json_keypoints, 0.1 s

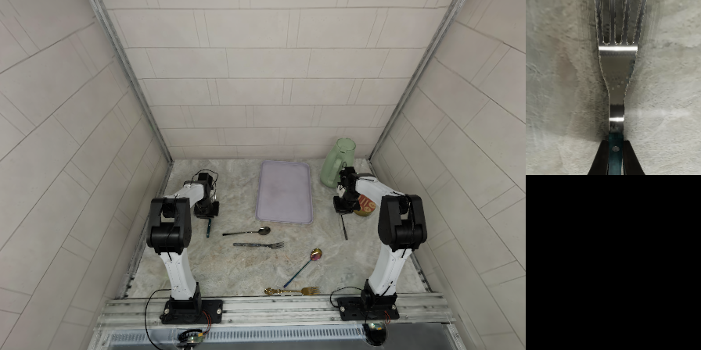R 368 -299 40, 4 -3 -100, 4 100 -3, 4. L 367 295 18, 7 -1 -100, -1 -100 1, 11. Camera -124 73 891, 65 -2 -76, -2 -100 1
{"right": {"points": [362.4, -295.3, 159.7, 367.0, -310.7, 40.2, 368.0, -286.7, 39.6]}, "left": {"points": [357.9, 296.1, 137.3, 366.7, 279.3, 17.8, 367.0, 310.4, 17.5]}}

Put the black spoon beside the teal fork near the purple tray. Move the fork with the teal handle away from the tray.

{"right": {"points": [366.9, -292.0, 146.1, 375.0, -303.0, 26.4, 375.2, -283.0, 26.3]}, "left": {"points": [358.4, 296.1, 136.8, 366.7, 281.8, 17.2, 366.8, 308.5, 17.0]}}
